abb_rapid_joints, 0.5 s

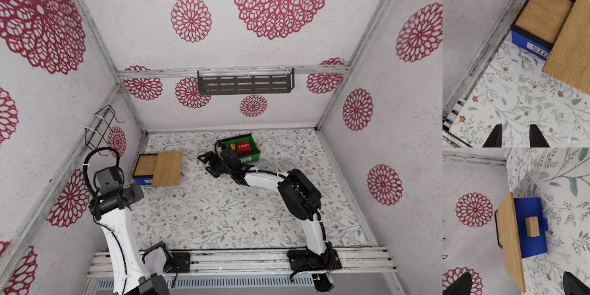R joints 44 122 83 16 -16 81, 400 152 144, 45 81 -37, -12 -35 -93, 83. L joints 29 56 64 -64 0 -1, 205 418 226, 49 26 -83, 49 -87 1, 28. Camera -115 52 888, 64 1 -77, -2 -100 -3
T_ROB_R: MoveAbsJ [44.0,121.9,82.8,16.0,-15.8,81.0], vmax, fine, tool0;
T_ROB_R: g_MoveTo 83.0;
T_ROB_L: MoveAbsJ [29.3,55.7,63.7,-64.5,0.3,-1.0], vmax, fine, tool0;
T_ROB_L: g_MoveTo 27.9;

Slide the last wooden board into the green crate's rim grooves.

T_ROB_R: MoveAbsJ [46.1,139.2,101.0,25.9,-18.6,86.8], vmax, fine, tool0;
T_ROB_R: g_MoveTo 81.7;
T_ROB_L: MoveAbsJ [29.5,55.2,63.2,-63.1,0.0,-0.8], vmax, fine, tool0;
T_ROB_L: g_MoveTo 27.4;
